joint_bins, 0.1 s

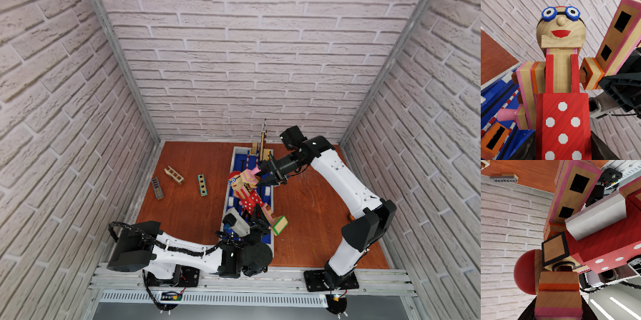R joints 24 101 107 -75 -62 106, 248 -4 328, -28 86 -43, -93 -36 -11, 31. L joints -90 83 45 25 -88 -61, 171 8 265, 100 -4 -2, -1 -67 74, 46. Camera -118 50 890, 63 1 -78, 2 -100 1

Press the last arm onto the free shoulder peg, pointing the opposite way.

128 128 128 128 128 128 0 128 128 126 138 128 135 0
